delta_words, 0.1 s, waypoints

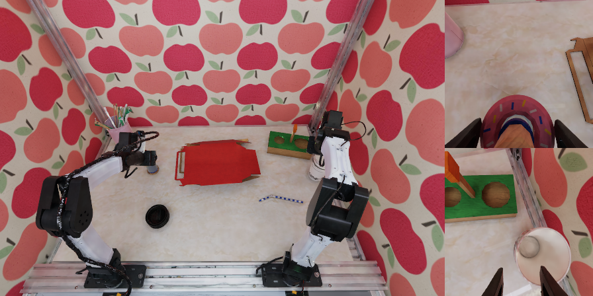R 380 670 551, 26 83 48, 94 -11 -33, 37. L -356 757 593, 5 76 65, 100 0 -7, 73. Camera 861, -1 76 65, 100 2 0

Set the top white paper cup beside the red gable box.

R down 4 near 3 tipaway 0 close 1 L right 1 tipaway 0 close 6
